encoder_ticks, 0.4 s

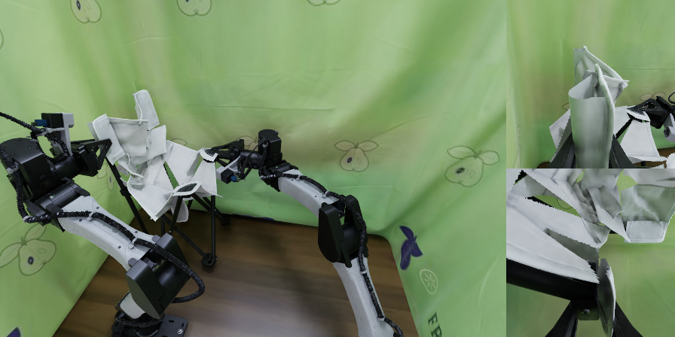R joints 41 133 123 11 -46 -92, 406 214 332, 6 100 1, -5 0 100, 28. L joints 74 54 66 1 84 -20, 209 429 463, 99 -16 3, -17 -98 13, 26. Camera -262 -47 799, 79 16 -60, 20 -98 0
2517,3560,3448,2168,1528,997,28,2892,2660,2795,2055,2999,1822,26

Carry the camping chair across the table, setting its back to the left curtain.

2518,3557,3448,2148,1535,989,18,2891,2646,2826,2113,2995,1833,16
